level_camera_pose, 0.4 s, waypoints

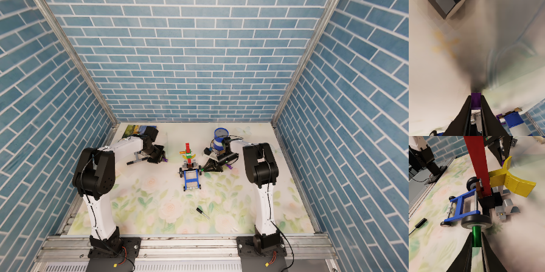R 13 768 400, -84 48 -27, -12 31 94, 15. L -233 779 469, 27 95 17, 24 -23 94, 15. Camera 801, 1 77 64, 100 -1 0
R503692350416548473488531594015 L442695367527595517524477594015

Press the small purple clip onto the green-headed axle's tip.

R503692350416548473488531594013 L445688368534585541548447570000
